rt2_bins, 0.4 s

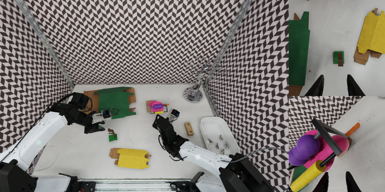R 339 -140 134, 91 11 -40, -19 -76 -62, 30. L 269 176 163, 12 -48 -87, -97 -23 -1, 38. Camera -42 -53 797, 64 0 -77, 0 -100 -1

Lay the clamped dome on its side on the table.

0 90 114 110 75 199 204 155 128 128 127 128 129 128 148
